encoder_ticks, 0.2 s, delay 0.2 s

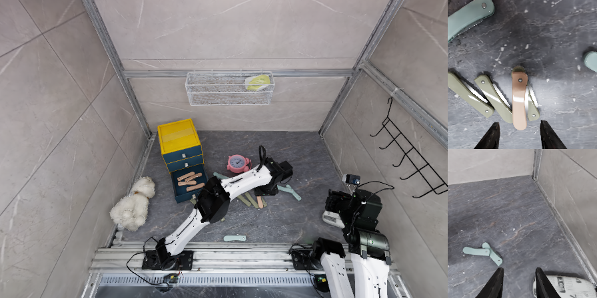R joints -14 21 38 -48 0 0, 190 -355 228, 83 -22 -51, -25 -97 0, 33. L joints -59 139 129 -77 -9 -62, 269 -104 76, 16 3 -99, 6 -100 -2, 40. Camera -135 70 875, 65 1 -76, 0 -100 -1
1885,2282,2481,1507,2050,2048,33,1371,3626,3521,1167,1943,1339,40

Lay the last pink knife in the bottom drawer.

1885,2282,2481,1507,2050,2048,33,1376,3614,3391,1297,1945,1350,40
